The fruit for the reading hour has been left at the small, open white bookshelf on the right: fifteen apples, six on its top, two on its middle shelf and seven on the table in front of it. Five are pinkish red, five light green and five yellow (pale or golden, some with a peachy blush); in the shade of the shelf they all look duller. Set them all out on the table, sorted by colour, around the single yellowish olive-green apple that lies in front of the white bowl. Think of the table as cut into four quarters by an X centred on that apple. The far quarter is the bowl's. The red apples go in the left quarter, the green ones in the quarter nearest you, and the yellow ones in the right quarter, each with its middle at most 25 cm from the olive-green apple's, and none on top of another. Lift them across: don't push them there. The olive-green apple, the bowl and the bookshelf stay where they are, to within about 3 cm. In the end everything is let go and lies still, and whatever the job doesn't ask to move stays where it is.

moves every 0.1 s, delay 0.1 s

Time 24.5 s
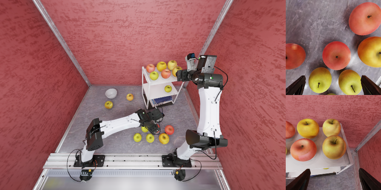C550 R571593376492549587598490514087 L525676317530593519552500415091

R499510513 L505510497499502502500
R499508510 L504506497
R499507508 L503503498
R499506506 L503501498
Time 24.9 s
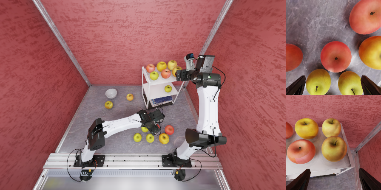C550 R571594378492549587598490514087 L525678317529594518552501415091

R499506506 L503501498
R499506505 L503501498
R499507505 L503501498
R499507505 L503501498
R499507505 L503501498
R499507505 L503501498
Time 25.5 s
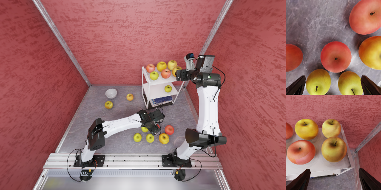C550 R571594378492549587598490514087 L525678317529594518552501414091

R499507505 L502501497
R499507505 L501502497
R499506504 L500502497
R499505503 L500502498
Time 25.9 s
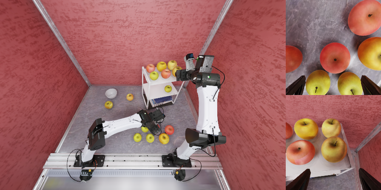C550 R571595379492549587598490514087 L526678317530594518551501414091

R499505503 L500502498
R499505503 L500503498
R499505503 L500502498
R499505503 L499503498
R499505503 L499502498
R499504503 L499502498
R500504502 L499502498
R500502500 L499502498
L499502498
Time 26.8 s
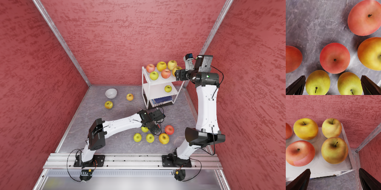C550 R570595380492550586598491515087 L526678317530594518551501414091

L499502498
L499502498
R500502499 L499502499
R500502499
R500502499
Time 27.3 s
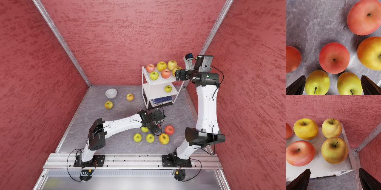C550 R570595380492550586598491515087 L526678316529594518551501414091

hold
hold
hold
hold
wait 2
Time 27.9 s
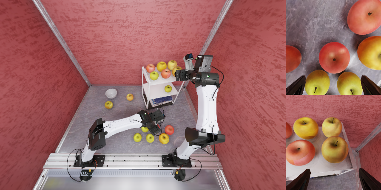C550 R570596380492550586598491515087 L526678316529594518551501414091

hold
R500501507 L502506500
R499503513 L505512501500501501500
R498508524 L508523503
R497514530498500501500 L512531504
R497515533 L513533506
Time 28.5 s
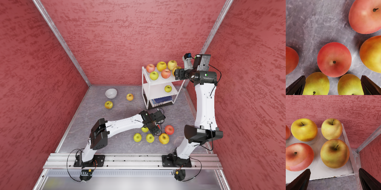C550 R570597384491551586598491515087 L527683317527595517550501414091

R498515532 L513533506
R498514525 L511529506
R498508522 L509526505
R499502518504501499500 L507520505
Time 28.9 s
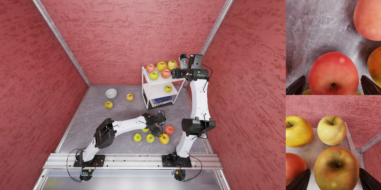C550 R569605394491554584599493515087 L530692318527595517550501413091

R499498515504501499500 L505516504
R500497510504500499460 L503511503500500499460
R501497508503500500460 L501508502500500500460
R500498505502500500460 L500506502500499500460
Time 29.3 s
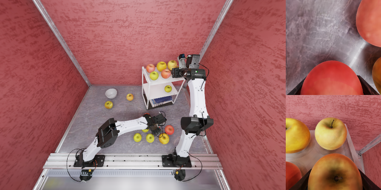C550 R569605397492553584599492514072 L532696319528595517549501413073

R500498505502500500460 L500506502500499500460
R500498505502500500460 L499506502500499500460
R500498504 L500505502500499500460
R502484497 L500486501
R505472489 L499468499
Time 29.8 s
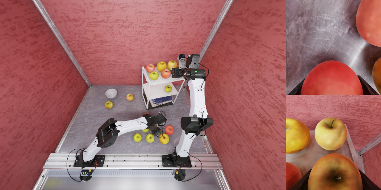C550 R569605397492553584599492514072 L532696319528595517549501413073

R505465477 L498454499
R505470466 L496447498
R504485467 L494456497
R504488470 L492458496
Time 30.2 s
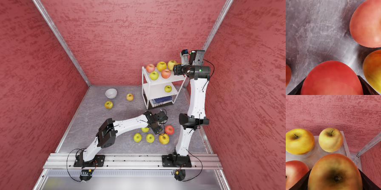C550 R569597393493551586599491514072 L532687319527595516549501413073

R503480470 L492457496
R501473470504498499490 L495454497501499497490
R501467471506498499490 L496456497502499496490
R500468475507498499490 L496460498502499496490
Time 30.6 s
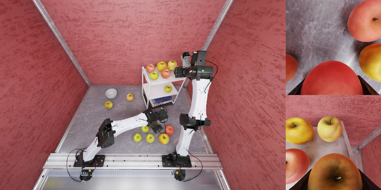C550 R570599388493557582599493513072 L531681318524596515549501413073

R500471478507497499490 L496465497502499496490
R500475481506497499490 L497466498502499496490
R501476482506498499490 L499465499502499495490
R500476482506498498490 L500465499502499494490
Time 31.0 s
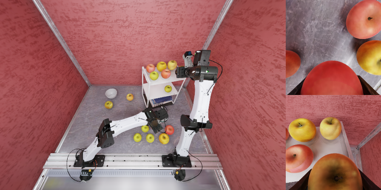C550 R570596383493556582599494513072 L530678318523596515549501413073

R500474482507498498490 L499467499502499495490
R500473482507498498490 L498470499502499495490
R500475484507498498490 L499471499502499495490
R501477487507498498490 L500474500502499495490
